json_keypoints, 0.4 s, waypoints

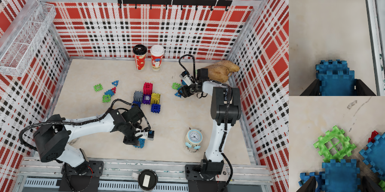R 488 -230 17, 44 43 -79, 61 -78 -9, 64. L 131 30 66, -9 -41 -91, -99 15 4, 49. Camera -169 -8 942, 54 2 -84, 4 -100 0
{"right": {"points": [436.2, -282.4, 111.7, 462.5, -197.3, 20.9, 514.2, -263.5, 13.1]}, "left": {"points": [142.2, 79.1, 175.0, 97.0, 35.2, 67.2, 164.8, 25.2, 64.7]}}

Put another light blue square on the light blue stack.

{"right": {"points": [440.3, -281.9, 109.0, 468.5, -196.8, 18.5, 521.2, -263.7, 12.4]}, "left": {"points": [149.1, 70.7, 161.2, 111.9, 24.2, 52.9, 170.9, 17.8, 51.6]}}
